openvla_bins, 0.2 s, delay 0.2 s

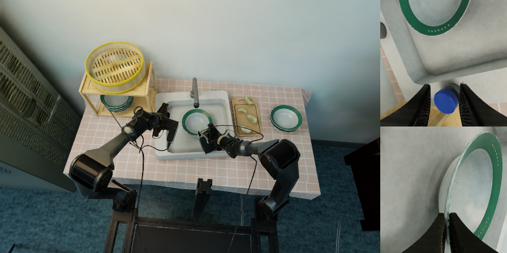R 82 34 1076, -45 -25 85, -34 -84 -43, 4. L -106 -29 986, 23 -5 97, -33 93 13, 26. Camera 1024, 1 -46 -89

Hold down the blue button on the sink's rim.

128 128 128 128 128 128 0 128 128 128 128 128 128 67
